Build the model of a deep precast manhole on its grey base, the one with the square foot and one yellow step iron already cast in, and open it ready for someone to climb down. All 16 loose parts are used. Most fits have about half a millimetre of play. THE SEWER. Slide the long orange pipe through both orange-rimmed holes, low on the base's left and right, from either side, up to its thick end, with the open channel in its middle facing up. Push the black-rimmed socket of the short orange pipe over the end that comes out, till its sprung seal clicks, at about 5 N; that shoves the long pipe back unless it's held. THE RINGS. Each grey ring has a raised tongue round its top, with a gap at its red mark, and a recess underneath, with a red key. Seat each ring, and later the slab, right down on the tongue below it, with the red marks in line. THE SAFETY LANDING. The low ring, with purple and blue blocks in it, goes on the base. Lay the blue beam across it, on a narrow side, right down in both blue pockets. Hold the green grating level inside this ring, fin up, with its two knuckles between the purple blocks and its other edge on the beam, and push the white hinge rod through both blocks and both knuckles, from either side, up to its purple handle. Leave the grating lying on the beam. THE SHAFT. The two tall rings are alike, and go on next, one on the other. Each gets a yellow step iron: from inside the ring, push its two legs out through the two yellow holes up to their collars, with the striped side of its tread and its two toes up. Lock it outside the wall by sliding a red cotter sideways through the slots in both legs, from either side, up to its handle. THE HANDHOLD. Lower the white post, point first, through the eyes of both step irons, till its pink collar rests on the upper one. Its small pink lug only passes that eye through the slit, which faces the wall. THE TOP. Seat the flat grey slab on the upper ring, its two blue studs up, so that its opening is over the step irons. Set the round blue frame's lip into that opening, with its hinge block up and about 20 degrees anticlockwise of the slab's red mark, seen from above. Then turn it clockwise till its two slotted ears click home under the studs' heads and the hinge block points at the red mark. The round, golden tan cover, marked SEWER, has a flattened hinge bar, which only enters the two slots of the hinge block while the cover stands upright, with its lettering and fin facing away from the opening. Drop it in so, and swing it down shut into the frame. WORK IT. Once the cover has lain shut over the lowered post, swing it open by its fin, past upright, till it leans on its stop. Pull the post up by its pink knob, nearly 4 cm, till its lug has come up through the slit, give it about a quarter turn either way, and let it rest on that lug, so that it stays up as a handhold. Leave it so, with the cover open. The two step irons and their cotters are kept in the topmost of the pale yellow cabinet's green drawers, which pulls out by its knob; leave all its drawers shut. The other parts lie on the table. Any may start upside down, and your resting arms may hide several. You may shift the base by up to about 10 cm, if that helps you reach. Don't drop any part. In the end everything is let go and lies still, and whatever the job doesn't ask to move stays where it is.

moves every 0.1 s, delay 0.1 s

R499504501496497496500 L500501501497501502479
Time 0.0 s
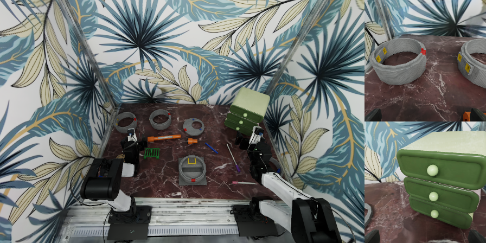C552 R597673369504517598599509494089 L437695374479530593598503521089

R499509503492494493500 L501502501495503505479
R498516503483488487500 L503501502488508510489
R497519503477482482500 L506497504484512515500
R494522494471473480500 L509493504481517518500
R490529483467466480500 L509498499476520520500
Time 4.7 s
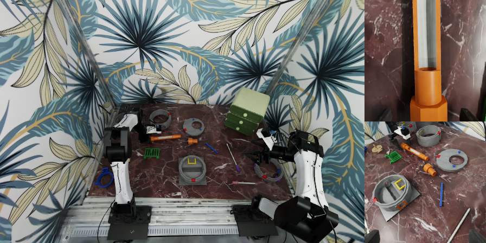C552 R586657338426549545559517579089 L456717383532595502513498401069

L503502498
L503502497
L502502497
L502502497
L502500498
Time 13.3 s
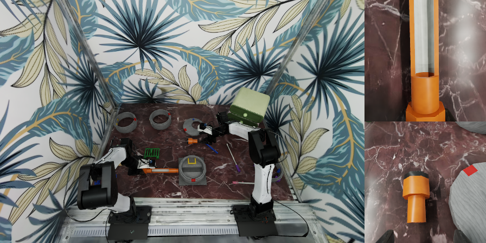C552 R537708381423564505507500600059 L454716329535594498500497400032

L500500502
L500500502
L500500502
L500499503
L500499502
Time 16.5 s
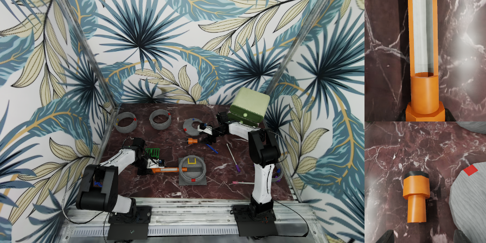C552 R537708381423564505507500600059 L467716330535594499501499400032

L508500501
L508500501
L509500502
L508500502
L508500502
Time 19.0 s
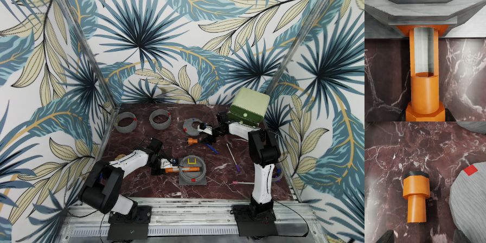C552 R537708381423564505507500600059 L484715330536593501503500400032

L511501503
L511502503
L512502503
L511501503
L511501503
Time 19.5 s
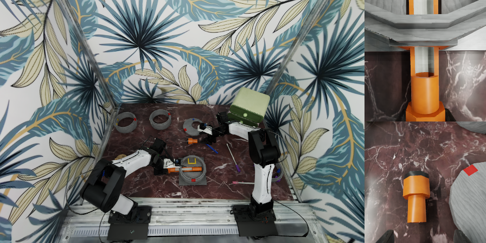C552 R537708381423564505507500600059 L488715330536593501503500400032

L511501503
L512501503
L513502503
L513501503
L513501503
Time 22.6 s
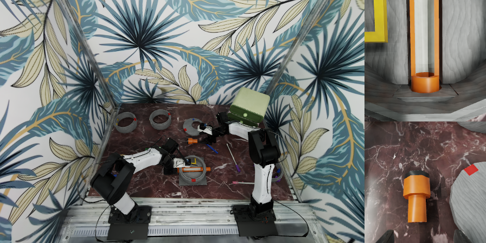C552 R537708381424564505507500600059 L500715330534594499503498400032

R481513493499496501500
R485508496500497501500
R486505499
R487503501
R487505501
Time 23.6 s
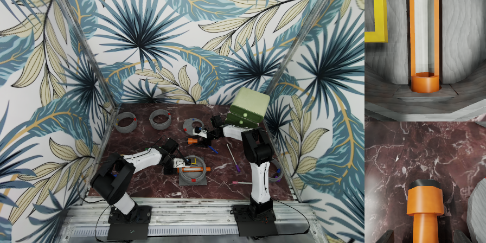C552 R530715379423564502503501600059 L500715330534594499503498400032

R492504501
R493503502
R495502501
R496501501
R495500501
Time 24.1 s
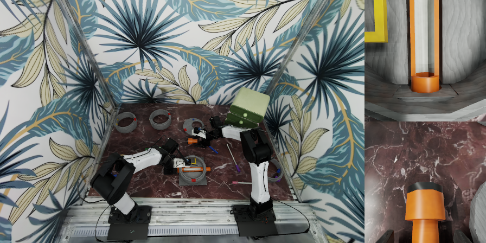C552 R528716379423564502503501600059 L500715330534594499503498400032

R495501501
R496500501
R498500501
hold
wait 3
R500499501500500500460
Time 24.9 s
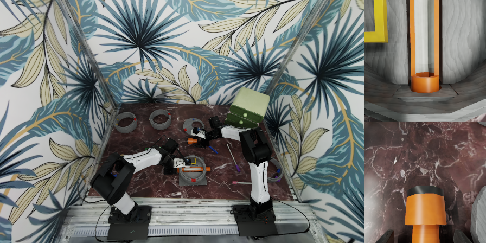C552 R527716379423564502503501600059 L500715330534594499503498400032

R500499501500499500460
R500499501500500500460
R500499501500500500476
R500499501500500500477
R500499501500500500477
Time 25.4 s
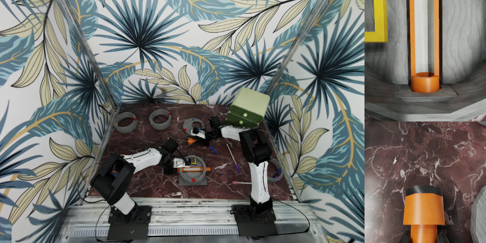C552 R527716379423564502503501600024 L500715330534594499503498400032

hold
hold
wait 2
R502492502
R505485503501501499490
R519472506501504495490
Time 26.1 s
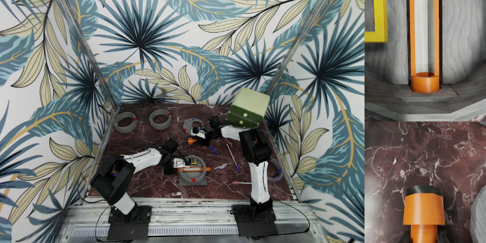C552 R527716379423564501503502600024 L500715330534594499503498400032

R533460510502506491490
R553448511504509485490
R570439513506512481490
R581443502504512477490
R585451490501511475490
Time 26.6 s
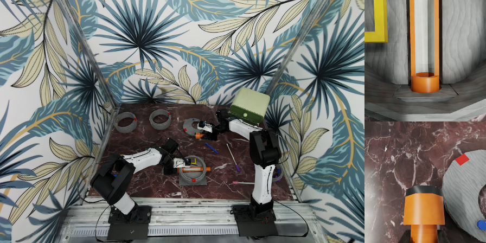C552 R543703384434574510514499599024 L500715330534594499503498400032

R576468471497506478490
R566481456494501482490
R543502439493493494490
R525521426493487503490
R506533415494482513490
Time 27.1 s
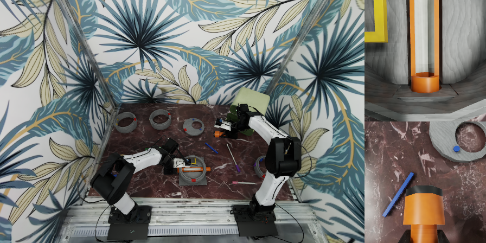C552 R569695375451586513521497598024 L500715330534594499503498400032

R492532415498480522490
R484524422505483527490
R479516429509485529490
R479510448512489525490
R478508465512492521490
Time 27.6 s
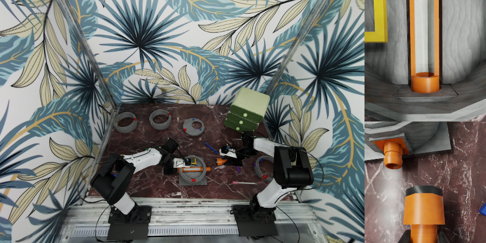C552 R569712339434574493502511599024 L500715330534594499503498400032

R482504483511495515490
R486502493509498511490
R490498499507499508490
R491496498504499506490
R493496495502499505490
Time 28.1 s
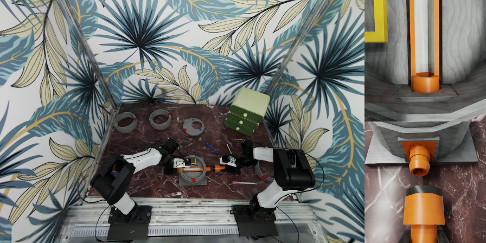C552 R565716334425566497497501600024 L500716330534594499503498400032

R494496493500499505490
R494496491499499505490
R495496490498499505490
R496497491498499504490
R497497494
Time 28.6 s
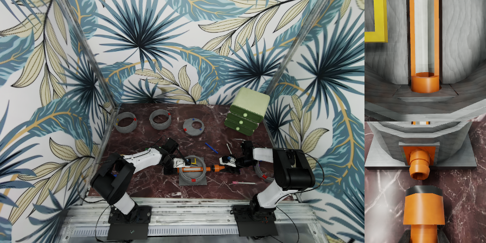C552 R564715333423564497496500600024 L500716330534594499503498400032

R498497496
R499498497
R500499498
hold
hold
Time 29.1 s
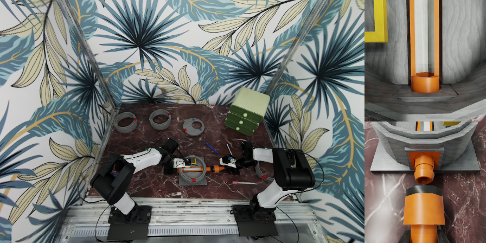C552 R564715332422562496495501600024 L500716330534594499503498400032

hold
hold
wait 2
R498499501501501499490
R496499501
R494499501
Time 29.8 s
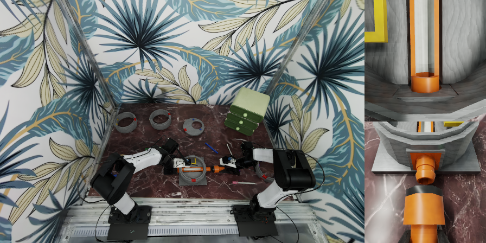C552 R563714332422562496495501600024 L500716330534594499503498400032

R493501503
R495502504
R498502504
R500501505
R501501505
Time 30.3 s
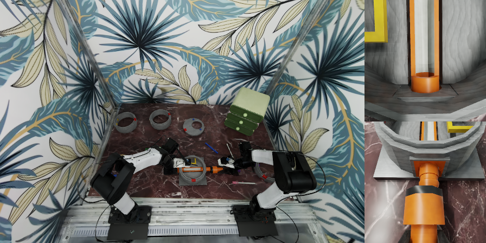C552 R561714331422563495495501600024 L500716330534594499503498400032

R501501505
R501501504
R501501504
R501501503
R501501502
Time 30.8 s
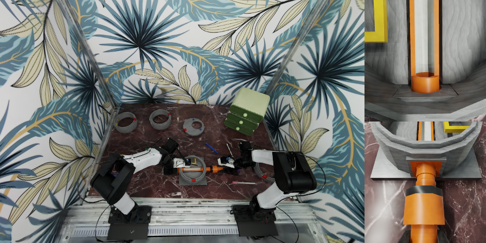C552 R561714332422563496496500600024 L500716330534594499503498400032

hold
hold
hold
R498501500
R496501500
R493501500
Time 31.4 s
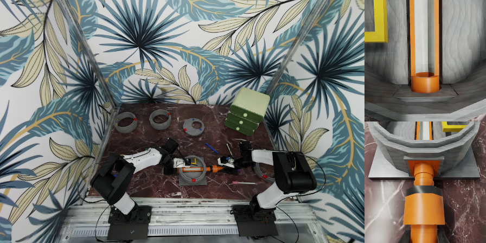C552 R561714332422563497496500600024 L500716330534594499503498400032

R492501499
R492500499
R492500500
R491500501
R491500500
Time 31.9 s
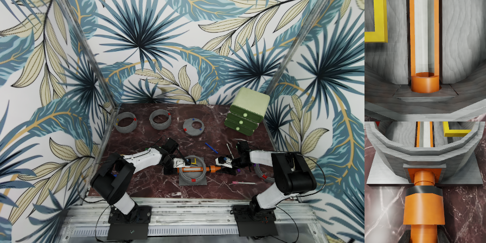C552 R558714332423563497496500600024 L500716330534594499503498400032

R493500500
R497500500
hold
hold
hold
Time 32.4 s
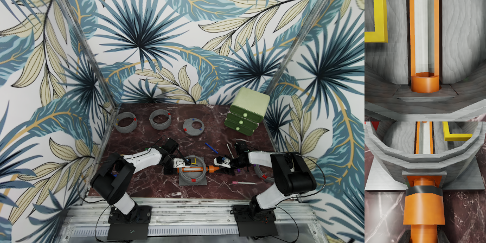C552 R556714332422563497496501600024 L500716330534594499503498400032

R497500500 L501500501501501500490
R496500500 L501499502502502501490
R494500500 L501499502
R493500501 L501499502
R492500501 L501499502
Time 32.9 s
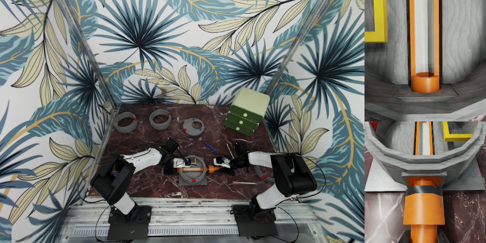C552 R556714332423563497497501600024 L500716330534594499503498400032

R492500501 L501499503
R492500501 L501500502
R493500500 L501500502
R495500500 L501500502
R495500500 L501500502
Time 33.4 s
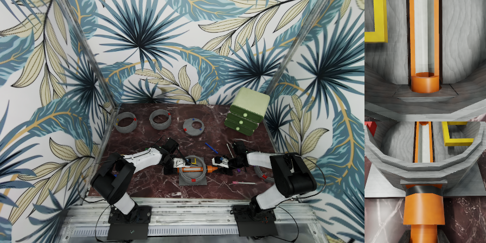C552 R554714332423564497497501600024 L500715330534594499503498400032

R495500500 L501500502
R495500500 L501500502
R495500500 L501500502
R495500500 L501500502
R495500500 L501500502
R495500500 L501500502
R498500501501499500528 L500500502501500500490
R501500501500500500528 L499500502
R502500501500501500524 L498500502500499500490
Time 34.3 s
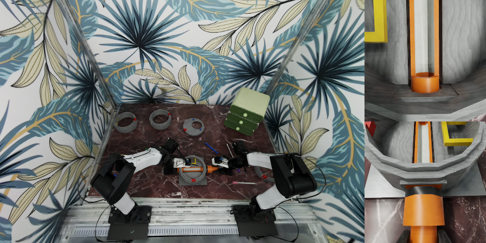C552 R554714332423564497497501600038 L500715330534594499503498400032

R503500501 L499500502
R503500501 L499500502
R502500500 L499500502
L499500502
L499500502
R502501500 L499500501
L499500501
L499500501
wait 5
L499500501500500500529
L499500501500500500529
L500500500500500500525
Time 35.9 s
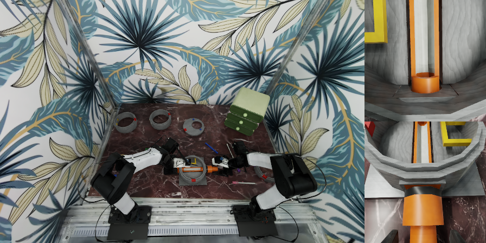C552 R554714332423564498498501600051 L500716330534594499502498400046

hold
L499499499
L499500498
L499499498
L499499498
L498499499
L499499499
hold
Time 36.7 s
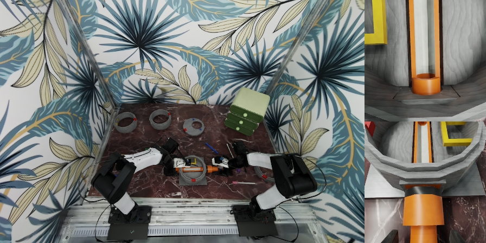C552 R554714332423564498498501600051 L500716331534594499502498400059

hold
hold
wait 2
R501498499 L500496500
R502497499 L500492499
R506493499 L496484500
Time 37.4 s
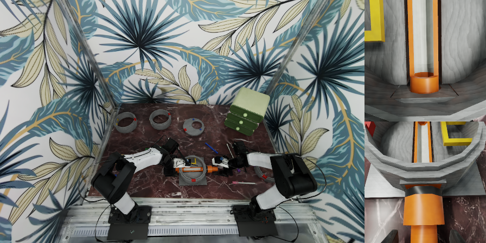C552 R554714332423564498498502600051 L500716330533594498502497400059

R510489501 L494476501
R513485503 L487469504499498496500
R513480505503498500500 L480466506497496495500
R516475511501502497500 L466459509494490489500
R519472514498506495500 L458452509492486484500
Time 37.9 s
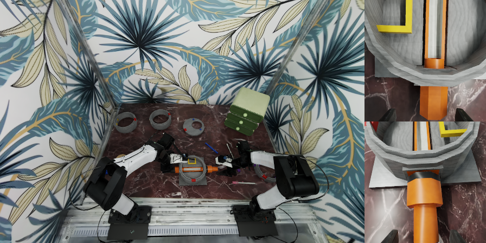C552 R559712332424565498501504600051 L495706333537593500509497400059

R528464522492516488500 L449442507493481477500
R536459527486525482500 L449435503495479472500
R544450526482535478500 L451431495499479468500
R550446521479542476500 L456428491502479466500
R555444508478549477500 L464431486506480468500
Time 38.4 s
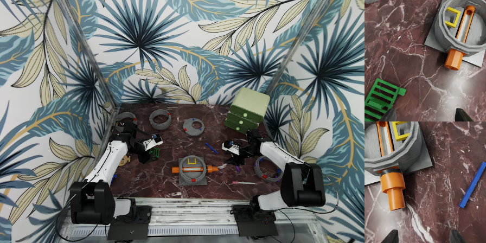C552 R571696344436576511528509596051 L470682340559579518543488410059

R557444499478553478500 L472433485510482470500
R559454491480557481500 L484445484510487476500
R559463488481560482500 L491455487510490480500
R556490490483562486500 L498471491507495486500
R552510496485561488500 L500482495505498490500
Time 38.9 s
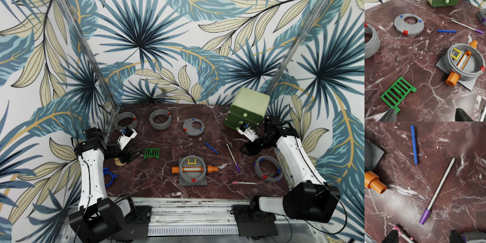C552 R591677347468592524582514555051 L456662337569557544562483423059

R549527502489561490500 L503489497503501494500
R548536506492561490500 L503493499503501496500
R547539509497561490500 L503495500503501497500
R548538512501561489500 L502496500502501498500
R545534512505555489500 L502496500502501498500
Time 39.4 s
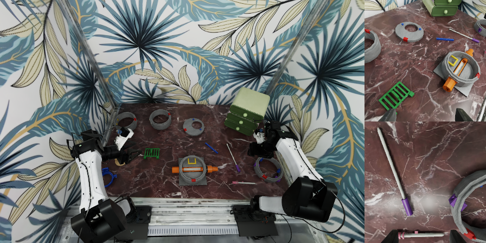C552 R607690343495598518598508484051 L456659336572553546562481424059

R543531514507549489500 L502496500502501498500
R534524515508536490500 L501497500
R526517516508525492500 L501498500
R518506516508515493500
R514500514507509494500
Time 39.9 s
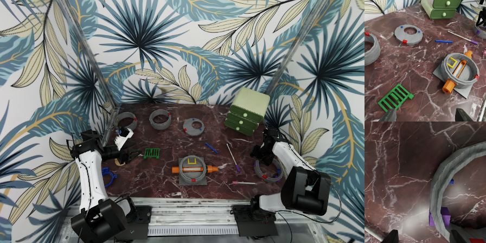C552 R617704343510598515580501440051 L457658336573551546562482423059

R511497511506505494500
R510497508505503495500
R509498507503502495500
R509497507503502495500
R507496506503502496500
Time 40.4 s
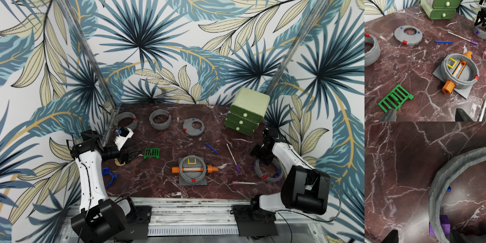C552 R619704345513597518577502436051 L457658336573550546561482423059

R505497505502501497500
R502497503
R501498502
hold
hold
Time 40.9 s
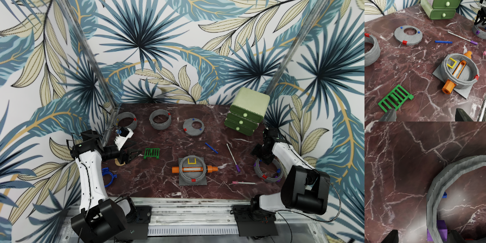C552 R620704346516597520576500435051 L457658336573550546561482423059

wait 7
R502504499
R504509498
R505515497
R506520494500500500500
R503524494
R501523496
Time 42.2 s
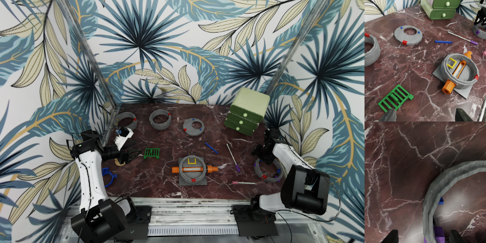C552 R623706346518596521575501434051 L457658336573550546561482423059

R501520499
R501518500
R500517499
R499516498
R499516497
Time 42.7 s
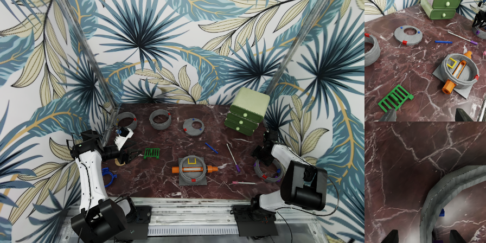C552 R624710347518596522575501434051 L457658336573550546561482423059

R499516496498498501500
R498514495498498501500
R497512494498498501500
R497509494498498501500
R497509494497498501500
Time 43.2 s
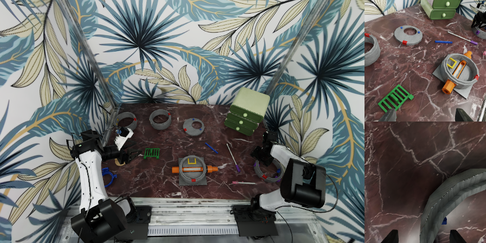C552 R624712348518596523575501434051 L457658336573550546561482423059

R497509493497498501500
R497509493497498501500
R497508494498499501500
R498505496
R499502499
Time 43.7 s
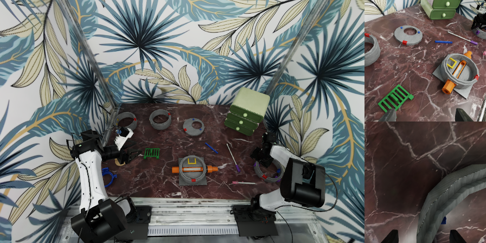C552 R624714346518596521576500435051 L457658336573550546561482423059

hold
hold
hold
hold
R500500500499500501460
R500500500499500500460
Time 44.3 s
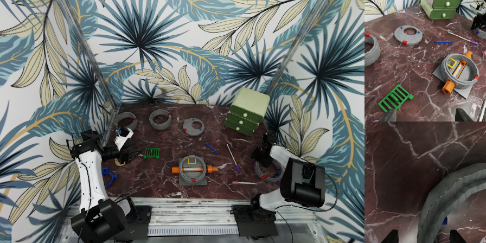C552 R624714346517596521576501435042 L457658336573550546561482423059

R500500500500500500467
R500499500500500500486
R500499500500500500487
R500499500500500500487
R500499500500500500487
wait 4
R498493502
R496486503500499500490
R482475511500496500490
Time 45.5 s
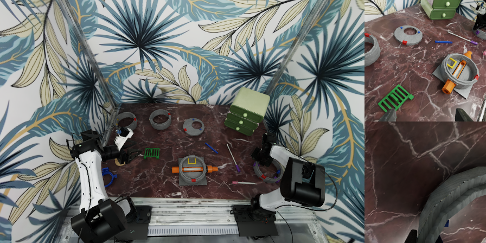C552 R623715346516597520576500435013 L457658336573550546561482423059

R470465518501493500490
R445461527503487500490
R429462526502485500490
R419468516501484499490
R418472508500486499490
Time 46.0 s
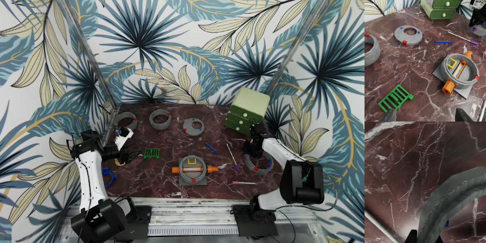C552 R603704354510597523587503451013 L457658336573550546561482423059

R421477497499487498490
R423479491498488498490
R421478482499488497490
R419476476500487497490
R422477472501488497490
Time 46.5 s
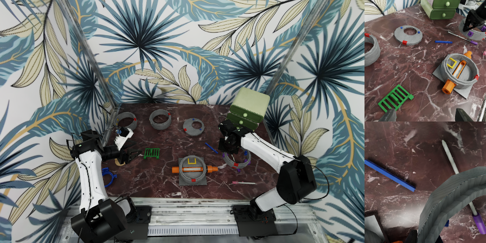C552 R565694352502597524597504477013 L457658336573550546561482423059

R426479472501490497490
R428485477502492497490
R427489481502492497490
R426495482503493497490
R426498480503493498490
